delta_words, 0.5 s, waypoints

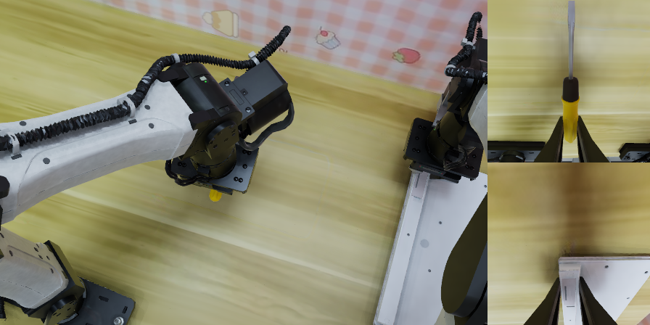R 284 740 254, 0 100 -4, 94 -2 -34, 24. L -34 685 222, 4 100 2, 96 -3 -28, 17. Camera 764, 0 94 34, 100 0 0

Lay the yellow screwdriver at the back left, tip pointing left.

R left 32 up 20 near 6 tipnear 3 cw 11 tipleft 2 close 24 L left 48 up 21 away 73 tipaway 2 ccw 25 tipright 6 close 17
